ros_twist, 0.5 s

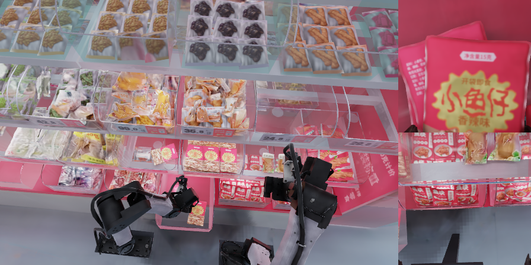R 187 -297 396, 48 -2 -88, -2 -100 1, 92. L 217 56 38, 45 -4 -89, -12 -99 -2, 78. Camera -89 -35 1065, 57 3 -82, 9 -100 2

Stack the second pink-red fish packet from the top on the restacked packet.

right_twist: {linear: {x: 0.000, y: 0.000, z: 0.000}, angular: {x: 0.00, y: 0.00, z: 0.00}}
right_gripper: {position: 0.092}
left_twist: {linear: {x: 0.000, y: 0.000, z: 0.000}, angular: {x: 0.00, y: 0.00, z: 0.00}}
left_gripper: {position: 0.069}
